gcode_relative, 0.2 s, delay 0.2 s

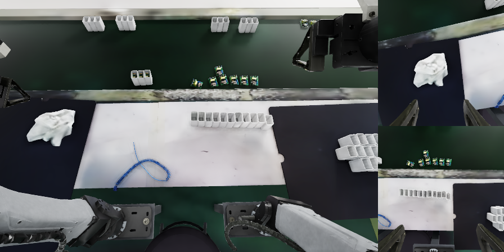R 271 -237 354, 46 3 -89, 2 -100 -2, 93. L 289 418 221, 32 -5 -95, -20 -98 -2, 58. Camera 50 4 602, 37 -1 -93, -2 -100 1

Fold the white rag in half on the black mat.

T2 G91 G1 X0.7 Y14.0 Z-19.1 A-0.1 B0.9 C-1.3 S48.5
